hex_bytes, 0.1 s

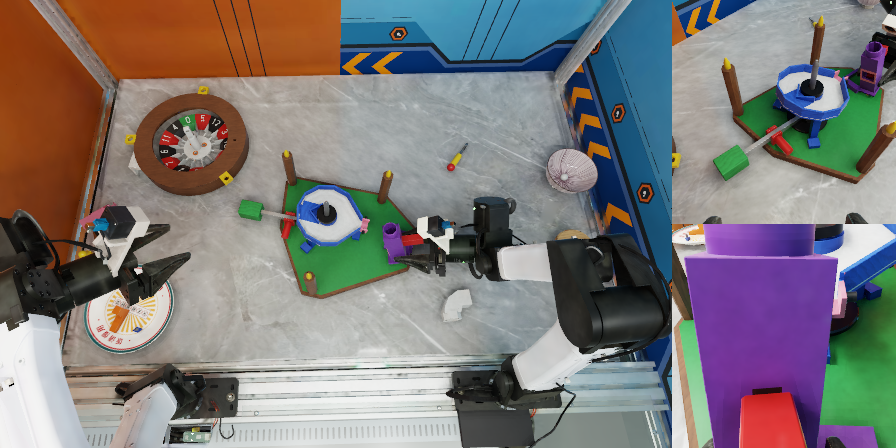R 138 783 248, -96 27 10, 13 8 99, 44. L -243 566 185, 70 45 56, 63 -2 -77, 54. Camera 837, 0 93 36, 100 0 0

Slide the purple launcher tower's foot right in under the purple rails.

7F67BB8007FD7F88068728008008008008008006B1
